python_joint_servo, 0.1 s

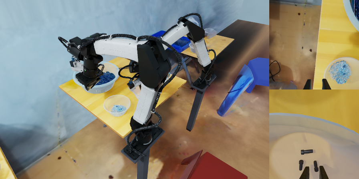R joints 59 121 86 -48 0 -16, 218 52 24, 6 10 -99, 96 -26 3, 15. L joints 10 79 73 -65 2 4, 295 356 192, 32 3 -95, 9 -100 0, 16. Camera -280 681 676, 52 -58 -62, -74 -67 0
right.servo_j([1.027, 2.120, 1.508, -0.837, -0.003, -0.279])
right.gripper.move(0.015)
left.servo_j([0.169, 1.381, 1.275, -1.140, 0.027, 0.073])
left.gripper.move(0.016)

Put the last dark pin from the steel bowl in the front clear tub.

right.servo_j([1.005, 2.049, 1.544, -0.951, -0.021, -0.284])
right.gripper.move(0.014)
left.gripper.move(0.015)
